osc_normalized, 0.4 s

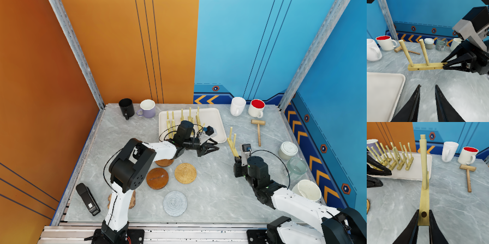R 310 -203 97, 86 16 -48, 18 -98 0, 18. L 363 -102 124, 9 -95 -29, -99 -11 6, 28. Camera -129 51 874, 65 0 -76, 0 -100 0

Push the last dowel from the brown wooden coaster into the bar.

[-0.003, 0.003, 0.002, -0.001, 0.006, 0.000, 1.00, 0.071, 0.340, -0.077, 0.441, -0.021, -0.075, 0.39]
